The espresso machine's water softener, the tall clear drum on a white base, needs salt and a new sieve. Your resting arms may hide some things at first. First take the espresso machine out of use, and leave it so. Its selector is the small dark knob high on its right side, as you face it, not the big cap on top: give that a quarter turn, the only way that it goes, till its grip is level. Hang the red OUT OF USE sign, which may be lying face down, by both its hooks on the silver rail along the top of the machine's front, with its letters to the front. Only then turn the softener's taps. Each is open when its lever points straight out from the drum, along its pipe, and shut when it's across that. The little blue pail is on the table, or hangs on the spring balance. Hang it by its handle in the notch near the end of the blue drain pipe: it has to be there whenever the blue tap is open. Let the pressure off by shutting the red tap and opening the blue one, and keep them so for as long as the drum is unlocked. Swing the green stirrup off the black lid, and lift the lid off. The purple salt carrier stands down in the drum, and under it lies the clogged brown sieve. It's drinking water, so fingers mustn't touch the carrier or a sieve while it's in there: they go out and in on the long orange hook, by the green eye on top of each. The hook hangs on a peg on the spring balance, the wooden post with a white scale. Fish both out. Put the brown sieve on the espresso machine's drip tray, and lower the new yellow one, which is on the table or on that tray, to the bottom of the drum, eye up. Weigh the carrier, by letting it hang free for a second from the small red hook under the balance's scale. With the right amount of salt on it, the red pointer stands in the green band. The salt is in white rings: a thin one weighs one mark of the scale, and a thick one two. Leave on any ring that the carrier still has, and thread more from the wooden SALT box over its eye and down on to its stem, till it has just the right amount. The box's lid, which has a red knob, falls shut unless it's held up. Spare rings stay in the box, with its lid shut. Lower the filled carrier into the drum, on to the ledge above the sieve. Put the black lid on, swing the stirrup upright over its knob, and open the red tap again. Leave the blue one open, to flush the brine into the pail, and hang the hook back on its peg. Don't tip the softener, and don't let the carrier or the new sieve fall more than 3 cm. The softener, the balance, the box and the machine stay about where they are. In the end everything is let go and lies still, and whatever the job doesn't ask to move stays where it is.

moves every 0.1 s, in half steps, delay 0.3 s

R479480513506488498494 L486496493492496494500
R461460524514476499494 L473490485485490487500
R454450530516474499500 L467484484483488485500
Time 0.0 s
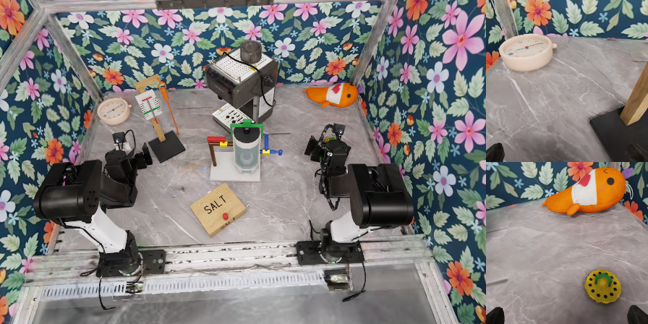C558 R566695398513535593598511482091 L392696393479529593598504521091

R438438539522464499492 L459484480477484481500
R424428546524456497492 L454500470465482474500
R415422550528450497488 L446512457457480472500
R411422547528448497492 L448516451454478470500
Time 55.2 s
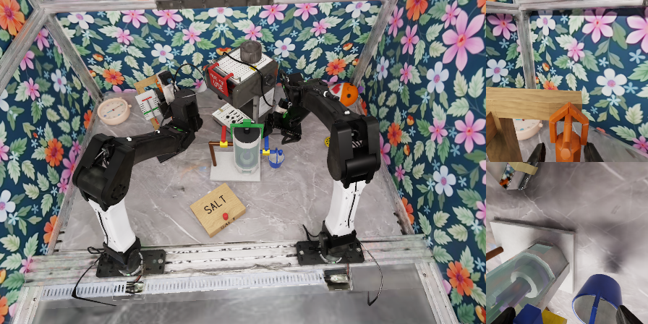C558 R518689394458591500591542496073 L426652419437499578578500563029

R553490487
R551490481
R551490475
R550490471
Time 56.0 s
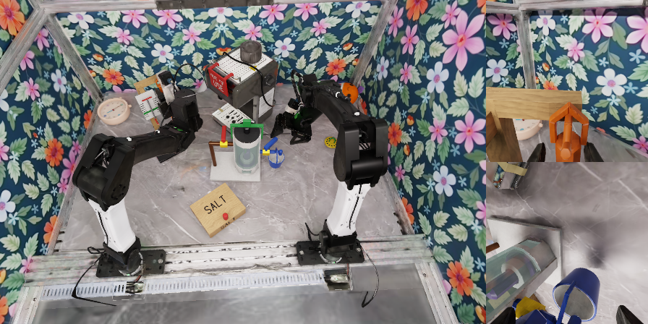C558 R526688393455589501589545497073 L426652419437499578578500563029

R527492475502498496500
R525494473504498496500
R526500471500498492500
R521504473497498490500
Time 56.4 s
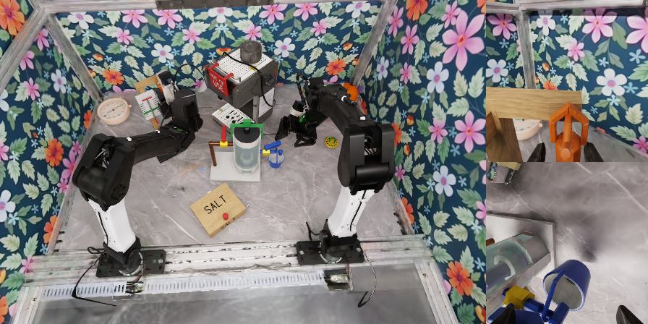C558 R529688391455589503589545498073 L426652419437499578578500563029

R517508477493498490500
R515508477492498492500
R515506479492498492500
R515506479492500494500
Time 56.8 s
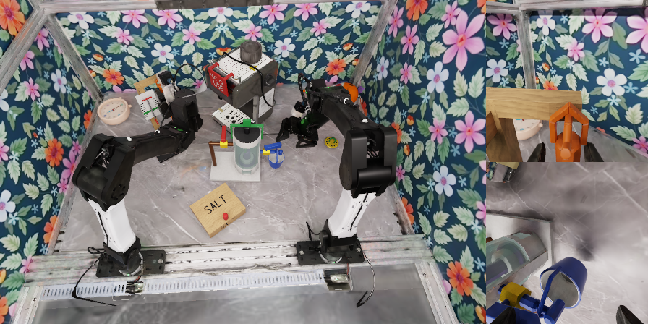C558 R530688390456589505590544499073 L426652419437499578578500563029

R515506479492500494500
R515506479492500494500
R515504479492498494500
R513504479492498494500
R509504480494498496500
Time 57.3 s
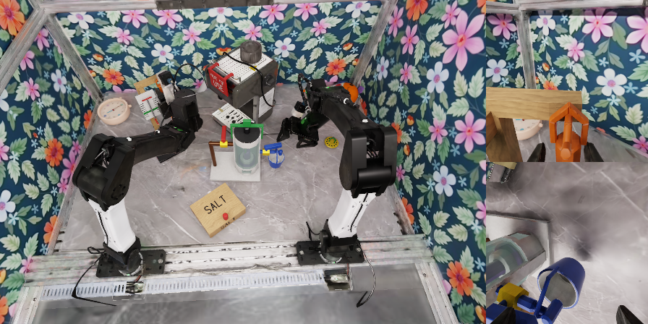C558 R531688390457590505590544498073 L426652419437499578578500563029

R507502484
R503498490
R498494496
R496492496
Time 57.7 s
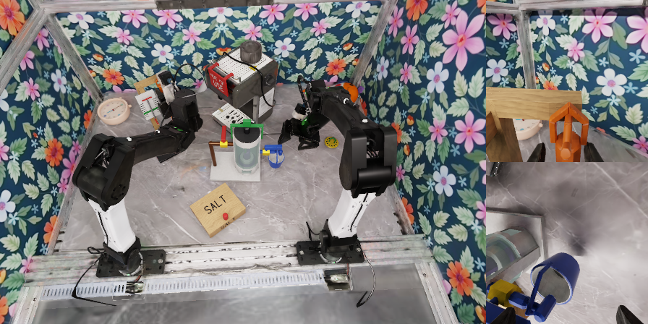C558 R532690388459591502591541498073 L426652419437499578578500563029

R496494496
R496494498
R496496498
R496496498
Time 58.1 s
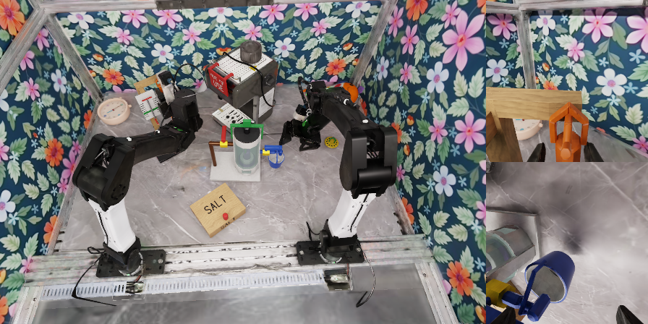C558 R533690387461592502592539498073 L426652419437499578578500563029

R496496498
R496496500
R496498500
R496498500
R496498500
R496498500
R496498500
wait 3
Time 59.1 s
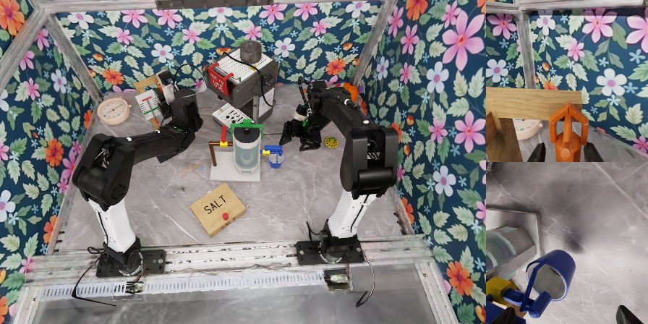C558 R533689387460592502592540498073 L426652419437499578578500563029

R507474512 L498502504
R517446523 L496504508
R517444527 L496504508
R515438529510496503500 L496502508
R509442518512492505500 L494500508
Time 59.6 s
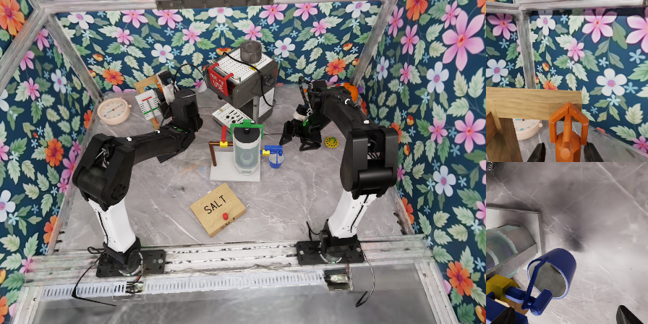C558 R533687386460591501591540498073 L426652420437499578578500563029

R505428514516488505500 L493498510
R503438520518490503500 L494500508
R487438521528480505500 L492498508
R473436519534472508500 L492498506
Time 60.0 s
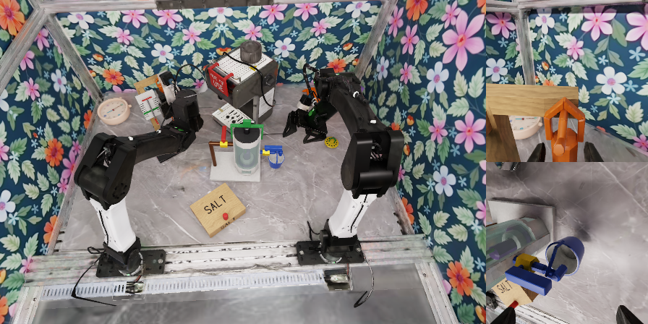C558 R534676387457590501590543500073 L426653420437500578578501563029

R465428524544464510500 L492498506
R460422530552460511500 L492498506
R456428532556458511500 L492496506
R456434536558460511500 L494496504
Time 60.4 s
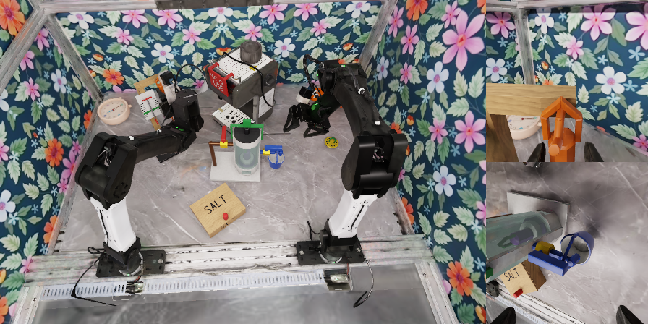C558 R533668386453588502588546512073 L427653420437500578578501563029

R456440536557458513500 L496496502
R456442538557458513500
R456442540559456515500
R454440538561456515500
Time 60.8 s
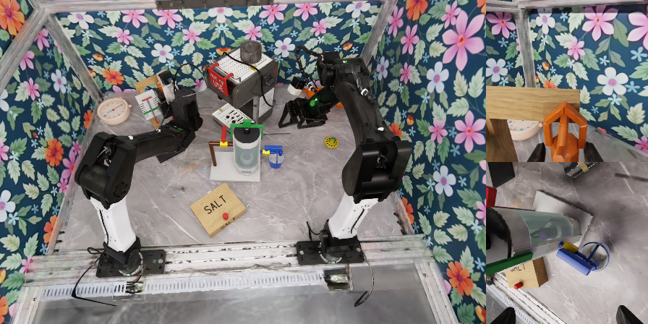C558 R527659385447584507580548536073 L426653421437500578578501563029

R454438536561456515500
R452436534563456515500
R452440538561458515500
R452446540557458515500
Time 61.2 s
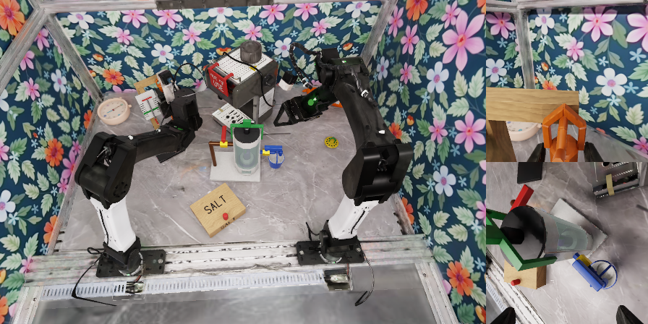C558 R522655386439579509567545559073 L426653421437499578578500563029

R452448540557458517500
R450450537557458517500
R452468536551458517484
R452480534549460515484
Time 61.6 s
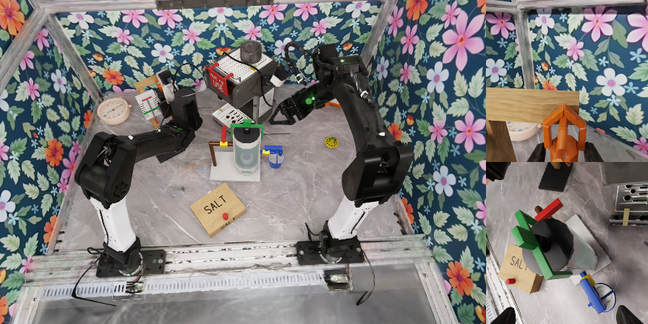C558 R516649386432572511550535579073 L426653421437499578578500563029

R456490536543464514473
R460498534539468514481
R464504534535472512473
R464508534533474512481
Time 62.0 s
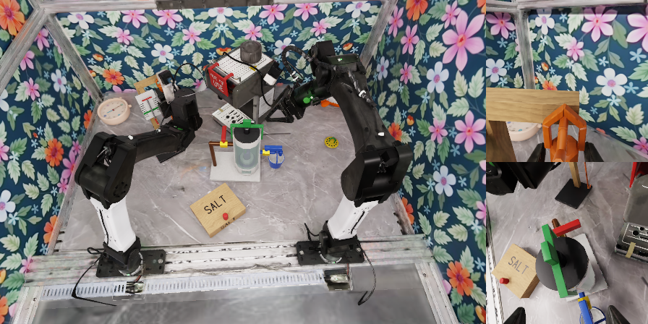C558 R511645386425565509531523592053 L426653421437499578578500563029

R460512534533476512475
R456514534533476512485
R444528537528484507487
R434536541522492503500
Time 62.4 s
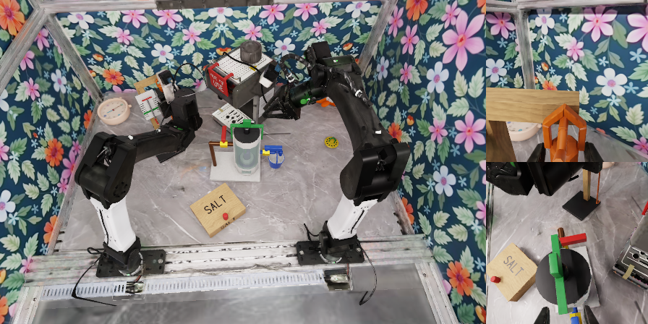C558 R507645386420560506517512598017 L426653421437499578578500563029

R436540543516498501500
R445534549514504501500
R467522550514508501500
R474520545514506501500
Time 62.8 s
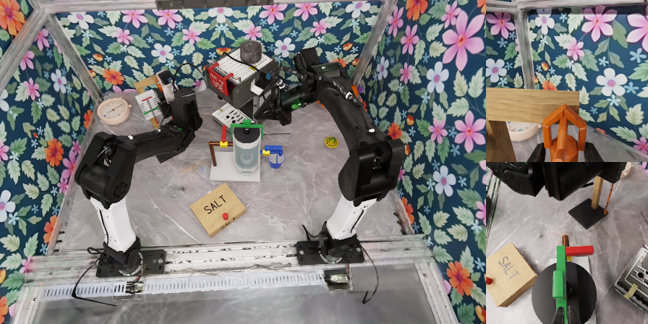C558 R500649385418558501506506600000 L426653421437499578578500563029

R476520541514504499500
R482512537510504499500
R488504537512506499500
R488498535514506499500
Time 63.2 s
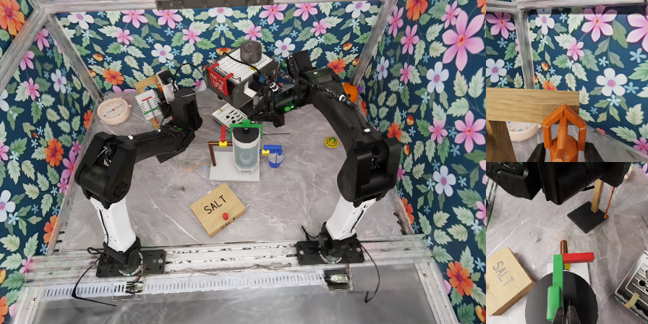C558 R497651386418557502506504600000 L426653421437499578578500563029

R489498523514506499500
R487498511512506501500
R488498501512506501500
R488490497512506501500
R488486499514506501500
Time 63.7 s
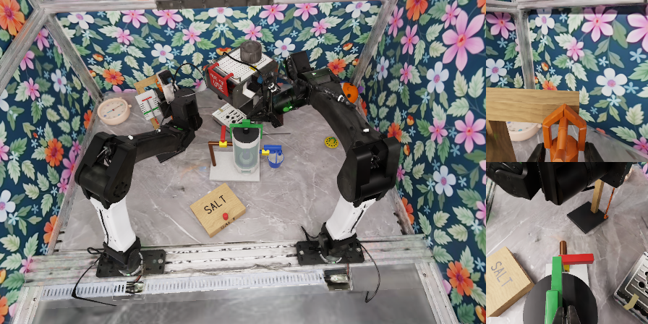C558 R496652386418557503506504600000 L426653421437499578578500563029

R488488501512504501500
R490492503512504503500
R490492507512504503500
R489498513508504500500
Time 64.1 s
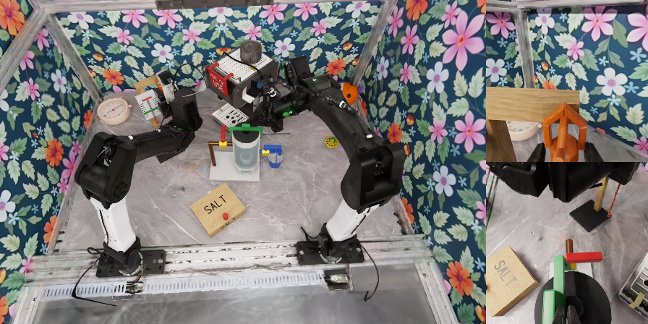C558 R496652382418558503507503600000 L426653421437499578578500563029

R487500519506504500500
R487500521506504500500
R487500521508504500500
R487500521508504500500
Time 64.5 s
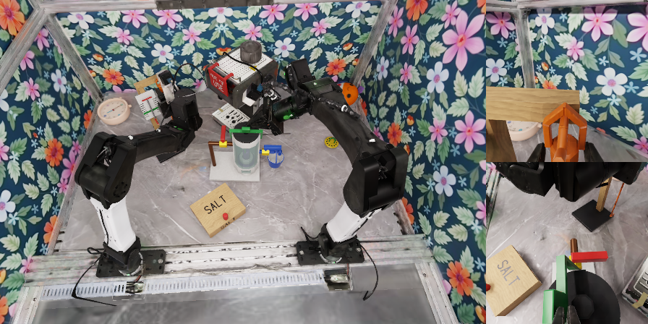C558 R496653380418558504506503600000 L426653421437499578578500563029

R487500521508504500500
R487500521508504500500
R489500521508504500500
R491500522508504500500
R495500522506504500500
R497500518506502500500
R497502514
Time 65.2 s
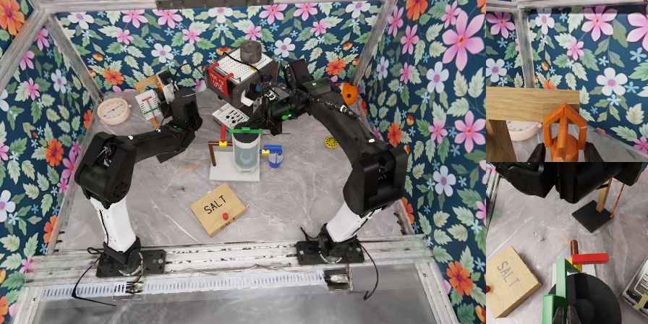C558 R495652380418558504507503600000 L426653421437499578578500563029

R498502508
R500502506
hold
hold
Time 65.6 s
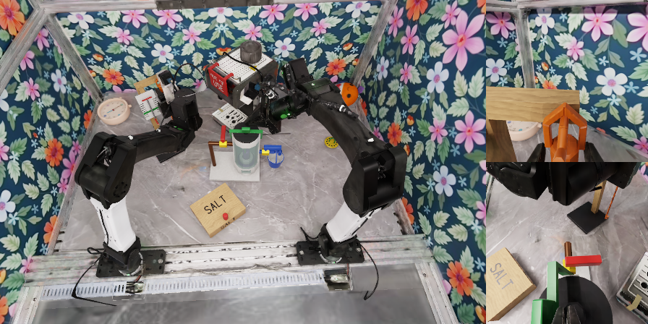C558 R495653382418557506508500600000 L426653421437499578578500563029

hold
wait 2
R501494484 L500500500500502500470
R502494468504502502500 L500500500500502500470
R500500454 L502498500502502500484
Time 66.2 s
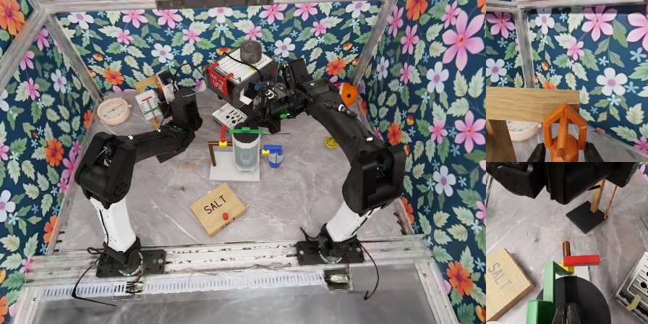C558 R495653383418557506508500600000 L426653421437499578578500563029

R501502446 L500500500502500500484
R499504450 L500500500500500500484
R498512452
R498524456
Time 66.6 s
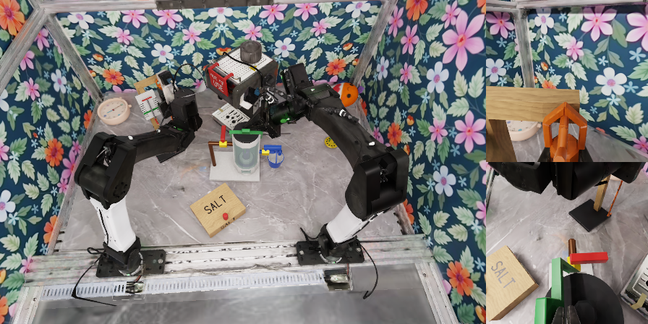C558 R495655379419558507508500600000 L426653421438499578578500562017

R498526460
R498528466
R498528470
R499518478
